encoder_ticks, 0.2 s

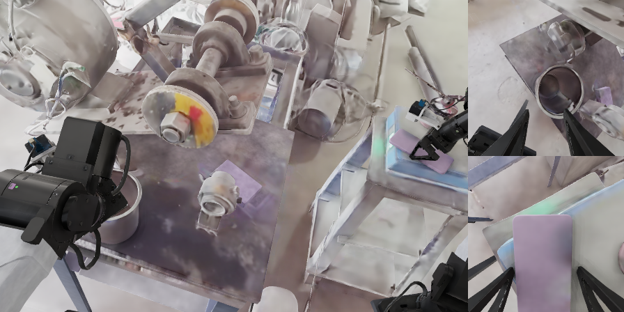R joints -34 134 102 -49 -18 -70, 426 -536 8, 30 17 -94, 59 -80 4, 94. L joints -19 45 47 -62 -19 -48, 202 299 183, 56 16 -82, 50 -85 18, 54. Camera -122 153 666, 64 -16 -75, -16 -98 8
1656,3569,3207,1488,1846,1251,94,1833,2559,2586,1343,1836,1506,54

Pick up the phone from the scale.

1656,3570,3204,1491,1845,1245,61,1833,2559,2586,1343,1836,1506,54
